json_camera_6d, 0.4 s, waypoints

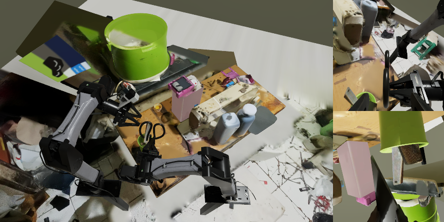R -74 157 881, 3 -57 82, -97 -20 -10, 18. L -121 35 801, 87 42 26, -3 57 -82, 55. Camera 993, 0 -56 -83
{"right": {"position": [-0.074, 0.157, 0.881], "rotation": [-0.223, 0.796, 0.563, -0.974, -0.199, -0.104], "gripper": 0.018}, "left": {"position": [-0.121, 0.035, 0.801], "rotation": [0.495, -0.708, -0.504, -0.028, 0.567, -0.823], "gripper": 0.055}}

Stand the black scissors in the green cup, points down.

{"right": {"position": [-0.074, 0.155, 0.878], "rotation": [-0.230, 0.795, 0.561, -0.973, -0.203, -0.111], "gripper": 0.000}, "left": {"position": [-0.111, 0.031, 0.808], "rotation": [0.494, -0.701, -0.513, -0.010, 0.586, -0.810], "gripper": 0.054}}
